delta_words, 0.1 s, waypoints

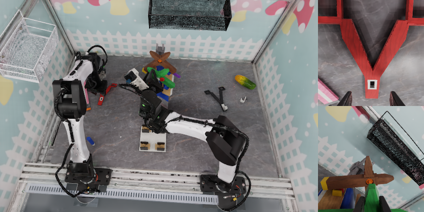R -24 639 519, 8 -5 100, 71 -70 -9, 18. L -310 900 583, -2 100 -4, 99 1 -16, 45. Camera 944, 1 87 49, 100 -1 0

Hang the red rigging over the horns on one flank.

R left 1 tipaway 1 cw 1 close 18 L right 2 down 20 near 5 tipnear 1 close 1
